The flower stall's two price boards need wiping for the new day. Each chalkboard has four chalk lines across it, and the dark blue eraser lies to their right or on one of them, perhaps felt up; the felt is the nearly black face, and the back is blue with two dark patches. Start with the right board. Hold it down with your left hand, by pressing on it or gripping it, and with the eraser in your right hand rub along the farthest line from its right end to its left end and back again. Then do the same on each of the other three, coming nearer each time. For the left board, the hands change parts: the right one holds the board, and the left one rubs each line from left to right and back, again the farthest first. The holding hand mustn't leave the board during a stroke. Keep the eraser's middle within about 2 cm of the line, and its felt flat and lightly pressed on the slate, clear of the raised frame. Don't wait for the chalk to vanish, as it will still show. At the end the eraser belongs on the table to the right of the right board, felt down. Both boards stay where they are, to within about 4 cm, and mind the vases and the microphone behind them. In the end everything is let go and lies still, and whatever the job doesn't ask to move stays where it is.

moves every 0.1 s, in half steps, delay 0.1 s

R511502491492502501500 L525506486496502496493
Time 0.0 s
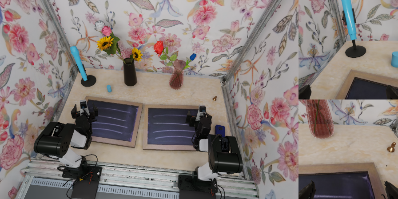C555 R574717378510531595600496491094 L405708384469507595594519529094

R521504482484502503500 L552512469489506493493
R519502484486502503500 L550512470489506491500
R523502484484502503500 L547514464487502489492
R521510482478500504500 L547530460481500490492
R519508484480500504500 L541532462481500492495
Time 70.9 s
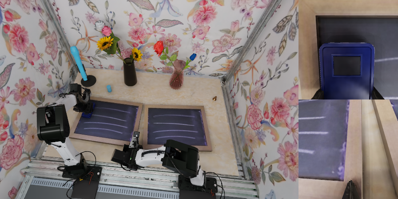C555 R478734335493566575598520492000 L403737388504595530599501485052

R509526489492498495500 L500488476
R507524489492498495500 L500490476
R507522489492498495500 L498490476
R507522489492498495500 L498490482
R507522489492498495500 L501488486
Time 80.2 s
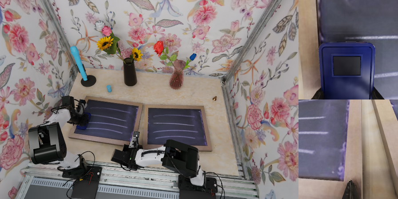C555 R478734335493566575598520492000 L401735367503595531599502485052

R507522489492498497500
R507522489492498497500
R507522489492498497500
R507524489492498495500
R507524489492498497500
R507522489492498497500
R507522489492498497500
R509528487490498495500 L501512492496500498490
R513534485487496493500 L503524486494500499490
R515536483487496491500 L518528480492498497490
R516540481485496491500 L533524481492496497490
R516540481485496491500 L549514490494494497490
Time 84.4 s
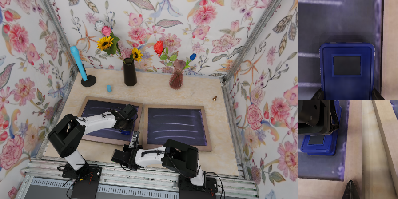C555 R478734335493566575598520492000 L467737361507594532598499483052

R516540481485496491500 L405516494491502513490
R516540481485496491500 L411516492491504513490
R517540483485496491500 L413516489491504513490
R517540483485496491500 L415516487491504511490
R516540481485496491500 L417516487491504511490
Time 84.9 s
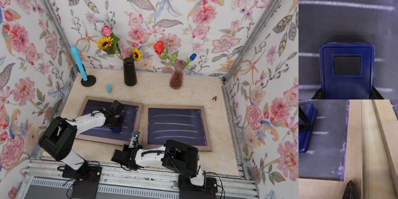C555 R478734335493566575598520492000 L451737365506595532599499485052

R516540481485496491500 L416514485491506511490
R516540481485496491500 L418514485491506511490
R517540483485496491500 L418514485491506509490
R517540483485496491500 L420514485491506509490
R517540483485496491500 L422514483491506509490
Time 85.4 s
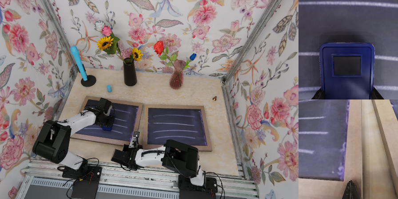C555 R478734335493566575598520492000 L438737367505595532599499485052

R516540481485496491500 L424514480491506509490
R516540481485496491500 L424514478491506509490
R517540483485496491500 L424514478491506507490
R517540483485496491500 L426514476491506507490
R516540481485496491500 L428512476489506507490
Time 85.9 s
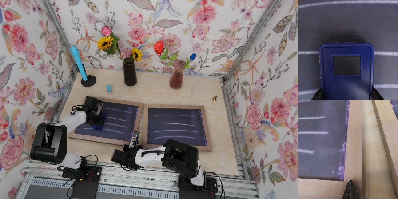C555 R478734335493566575598520492000 L422737369505594533599500485052

R516540481485496491500 L430512474489506507490
R517540483485496491500 L430512476490508505490
R517540483485496491500 L430512476490506505490
R516540481485496491500 L432512478490506505490
R516540481485496491500 L440510479490504503490
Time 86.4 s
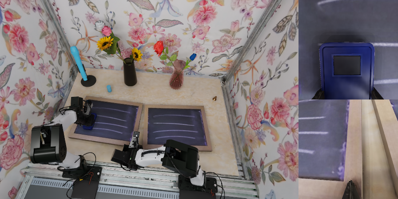C555 R478734335493566575598520492000 L408737368504594533599501486051

R517540483485496491500 L444510481490502503490
R516540481485496491500 L464510483490502503490
R516540481485496491500 L487498489492504503490
R517540483485496491500 L503486494494504503490
R517540483485496491500 L506478497496504500490
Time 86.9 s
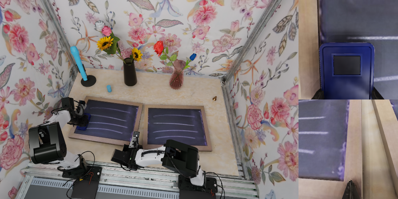C555 R478734335493566575598520492000 L400737367504595532599501486052

R516540481485496491500 L506478499
R515536483487496491500 L506482497
R513534485487496493500 L509488491
R511530487489496493500 L509490487
R509528487490498495500 L511494483
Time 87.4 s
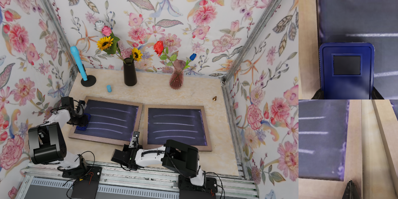C555 R478734335493566575598520492000 L400736366504595531599501486052

R507524489492498495500 L514500479
R507522489492498497500 L514500479
R507522489492498497500 L511498485
R507524489492498497500 L507496493
R507524489492498497500 L508496495
